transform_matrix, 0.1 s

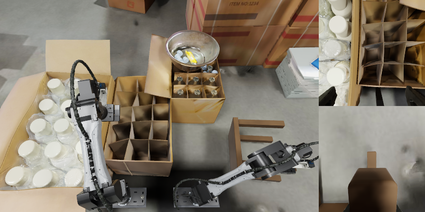R 144 -674 287, -8 -44 -90, -99 15 1, 35. L 281 225 635, 47 3 -88, 3 -100 -2, 93. Camera -108 3 1286, 55 0 -84, 0 -100 0
right matrix: -0.134 -0.988 -0.077 0.144 -0.886 0.154 -0.438 -0.674 0.445 0.010 -0.896 0.287; gripper: 0.035
left matrix: 0.880 0.026 0.473 0.281 0.013 -0.999 0.029 0.225 0.474 -0.019 -0.880 0.635; gripper: 0.093

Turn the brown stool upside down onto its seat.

right matrix: 0.010 -1.000 0.011 0.167 -0.877 -0.015 -0.480 -0.646 0.481 -0.005 -0.877 0.345; gripper: 0.000
left matrix: 0.880 0.026 0.474 0.281 0.013 -0.999 0.029 0.225 0.475 -0.019 -0.880 0.635
